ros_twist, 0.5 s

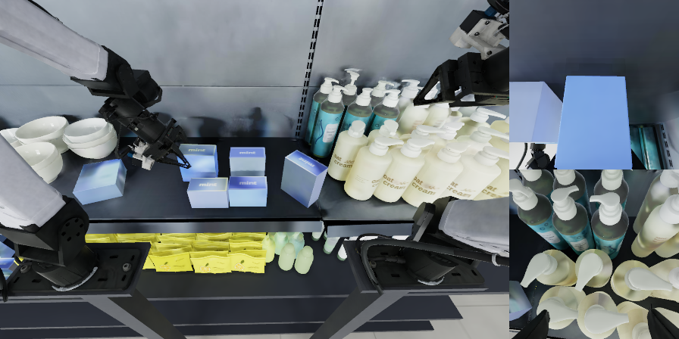R 213 -361 244, 66 10 -75, 7 -100 -7, 76. L 248 158 73, -2 -62 -78, 100 -2 0, 40. Camera -165 3 404, 75 -2 -66, -2 -100 1

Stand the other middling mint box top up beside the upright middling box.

right_twist: {linear: {x: 0.000, y: 0.000, z: 0.000}, angular: {x: 0.00, y: 0.00, z: 0.00}}
right_gripper: {position: 0.075}
left_twist: {linear: {x: -0.001, y: -0.001, z: 0.000}, angular: {x: 0.00, y: 0.01, z: 0.01}}
left_gripper: {position: 0.035}
